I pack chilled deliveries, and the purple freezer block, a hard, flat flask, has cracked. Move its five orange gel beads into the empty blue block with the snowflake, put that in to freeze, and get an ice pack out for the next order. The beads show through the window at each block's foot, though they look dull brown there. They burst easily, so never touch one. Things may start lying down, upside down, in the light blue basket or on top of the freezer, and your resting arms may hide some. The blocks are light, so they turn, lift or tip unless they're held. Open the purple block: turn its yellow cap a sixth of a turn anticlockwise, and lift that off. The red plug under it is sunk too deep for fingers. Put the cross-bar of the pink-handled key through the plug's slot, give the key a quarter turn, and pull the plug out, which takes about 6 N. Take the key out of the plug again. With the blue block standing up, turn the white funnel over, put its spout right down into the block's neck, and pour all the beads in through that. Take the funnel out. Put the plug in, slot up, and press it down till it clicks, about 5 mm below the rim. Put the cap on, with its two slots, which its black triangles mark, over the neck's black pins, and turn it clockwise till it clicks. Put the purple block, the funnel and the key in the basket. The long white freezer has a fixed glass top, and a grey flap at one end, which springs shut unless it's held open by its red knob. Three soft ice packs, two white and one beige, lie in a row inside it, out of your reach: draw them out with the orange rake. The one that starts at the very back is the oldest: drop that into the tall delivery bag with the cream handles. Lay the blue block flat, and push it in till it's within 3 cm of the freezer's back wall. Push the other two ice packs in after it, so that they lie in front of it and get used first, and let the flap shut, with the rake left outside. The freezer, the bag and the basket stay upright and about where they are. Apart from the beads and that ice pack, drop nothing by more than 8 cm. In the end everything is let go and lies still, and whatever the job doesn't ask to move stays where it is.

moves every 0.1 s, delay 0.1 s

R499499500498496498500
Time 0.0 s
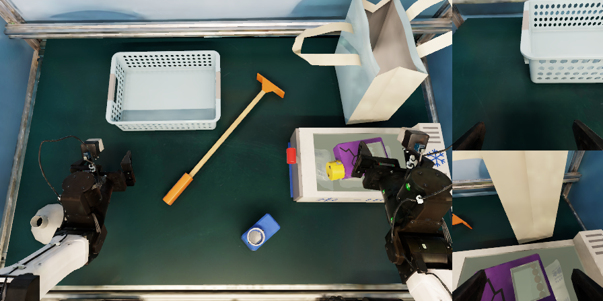C573 R588674306512547587599499487092 L427704310496549587600502504092

R498498500495492496500
R498495501492487493500
R496489502491482491500
R493487502491478490500
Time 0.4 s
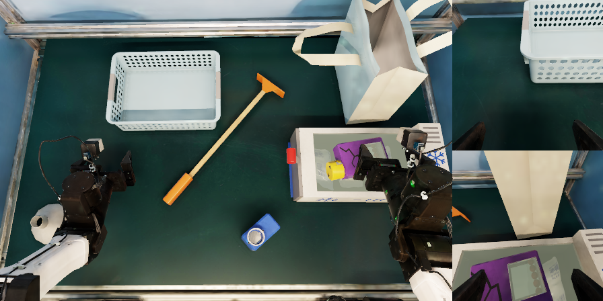C573 R589675305509552585600494493092 L427704310496549587600502504092

R491490500489475489500
R489495498488474489500
R489496497487474489500
R488497496487474489500
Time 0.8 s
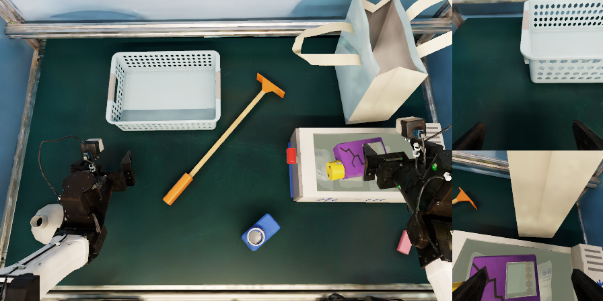C573 R589671306499559580598484513092 L427704310496549587600502504092

R489498495488474489500
R489499494488474490500
R490501493487474490500
R490501494487474490500
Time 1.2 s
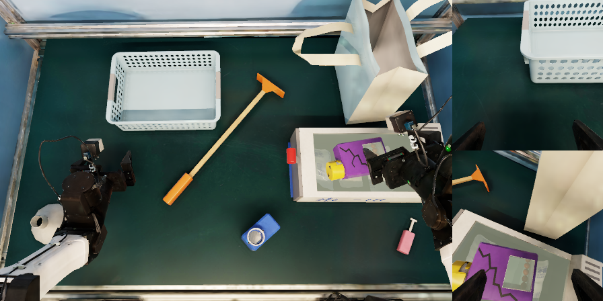C573 R588670307489569572590476536092 L427704310496549587600502504092

R490501493487474490500
R490502492487475490500
R491503491487475490500
R492505490486475489500
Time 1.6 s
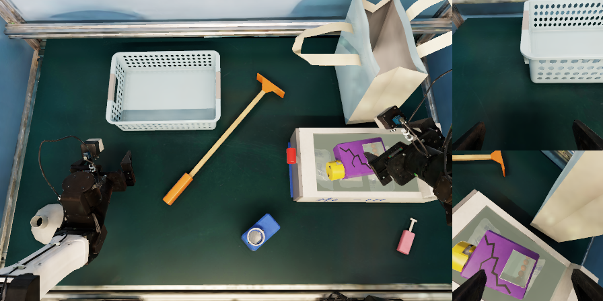C573 R587670307483578560577472558092 L427704310496549587600502504092

R493507490485475488500
R493508489485475488500
R492508488485475488500
R492509488485475488500
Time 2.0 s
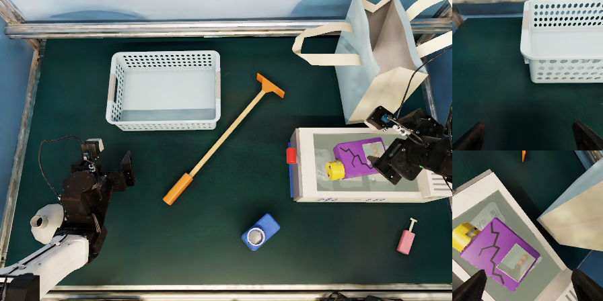C573 R587671307482587546559472576092 L427704310496549587600502504092

R493509488485475488500
R494510488484475488500
R495511487484475488500
R495512486484475488500
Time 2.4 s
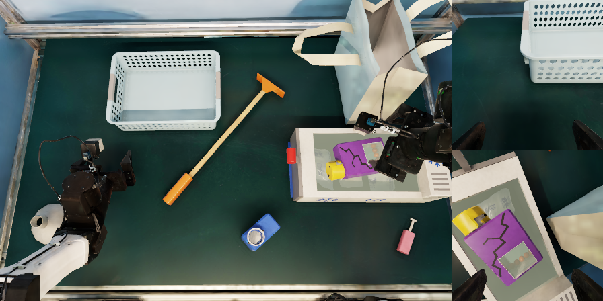C573 R585673307484593532536476590092 L427704310496549587600502504092

R496512485483476488500
R496512486483476488500
R497512486483476488500
R497510486486482492500
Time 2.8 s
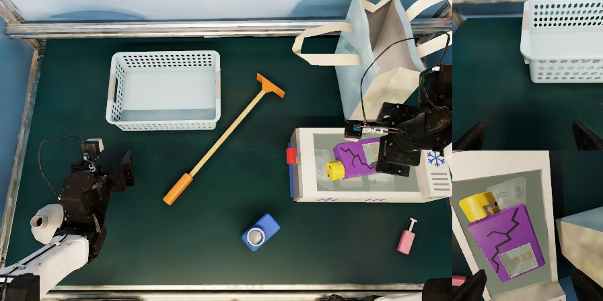C573 R585676307490598518513483598092 L427704310496549587600502504092

R498509486488485494500
R498508487489486495500
R496509489489486494500
R495508490490488495500
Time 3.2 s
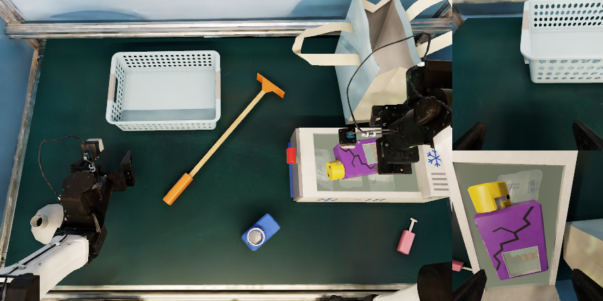C573 R585678307495599510498490599092 L427704310496549587600502504092

R496508489490489495500
R498506489490490495500
R499503490491492496500
R498502490492495498500
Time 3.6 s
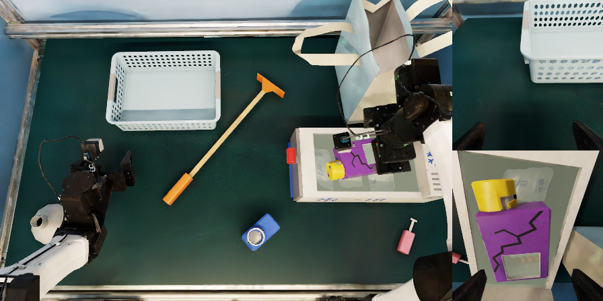C573 R584680307499600505488495599092 L427704310496549587600502504092

R498502488493497499500
R497501488493497500500
R497501489493498500500
R497501490494498500500
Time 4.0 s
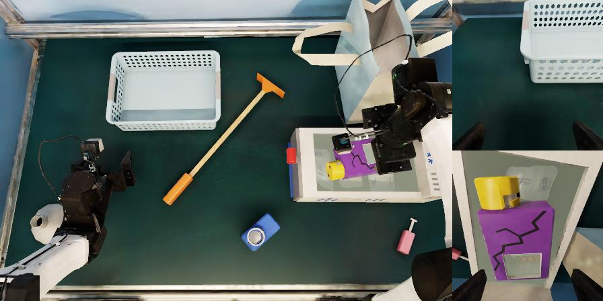C573 R584681306501600503486497599092 L427704310496549587600502504092

R498501493496499500500
R499501495
R499501497
hold
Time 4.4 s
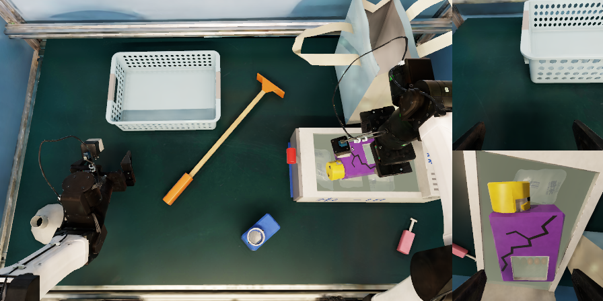C573 R584681304501600499484501599092 L427705310496549587600502504092

hold
hold
hold
R500504501 L509499494499505501474
R500508501 L518499488499510501474
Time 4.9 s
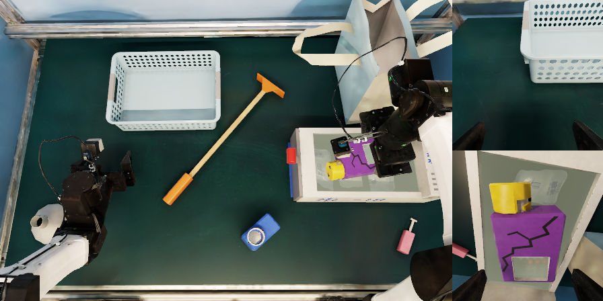C573 R583681304501600499484501599092 L427705310496549587600502504087

R500509502501500501500 L529493483500516502486
R500508503503500501500 L538486480502522502500
R500504505504500501500 L531486486503518501500
R499502505504500501500 L533486485503519502500
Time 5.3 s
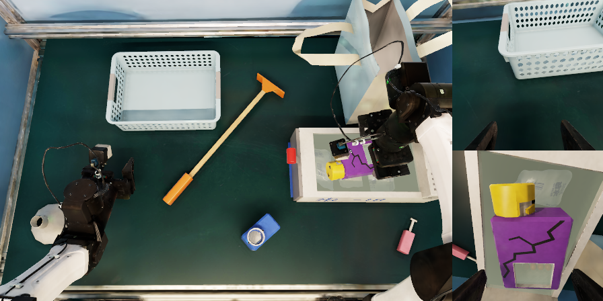C573 R583683303501600497484503599092 L434702306507547588599503490067

R499499505505500501500 L536489483502521502500
R499499504505500501500 L531492484501518502500
R499499503504500502500 L533488483502519502500
R499498504505500502500 L535488482502521502500
